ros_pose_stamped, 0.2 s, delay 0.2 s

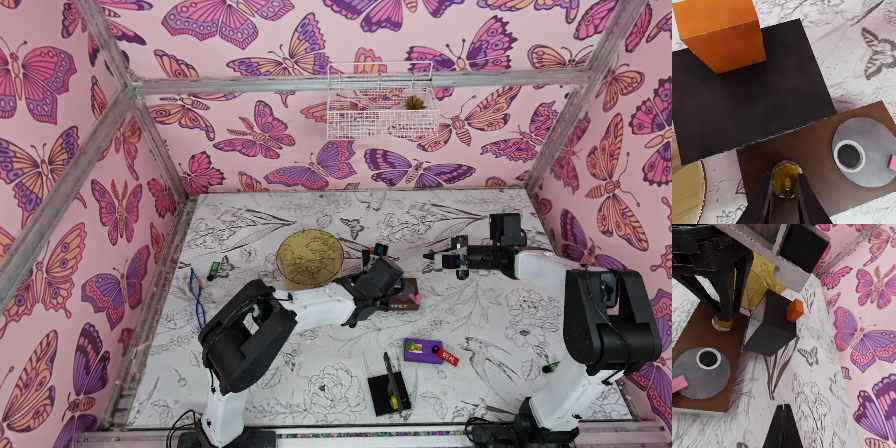R 389 -157 141, 31 87 -38, 76 1 64, 0. L 348 -24 71, 63 -22 -75, -33 -94 -1, 18. Camera -117 66 887, 64 0 -77, -2 -100 -2
right_pose: {position: {x: 0.3885, y: -0.1568, z: 0.1411}, orientation: {x: -0.448, y: -0.698, z: -0.543, w: 0.128}}
right_gripper: {position: 0.0000}
left_pose: {position: {x: 0.3483, y: -0.0241, z: 0.0712}, orientation: {x: 0.921, y: -0.158, z: 0.351, w: 0.057}}
left_gripper: {position: 0.0177}

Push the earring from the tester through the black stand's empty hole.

right_gripper: {position: 0.0001}
left_pose: {position: {x: 0.3493, y: -0.0258, z: 0.0701}, orientation: {x: 0.921, y: -0.160, z: 0.350, w: 0.061}}
left_gripper: {position: 0.0183}
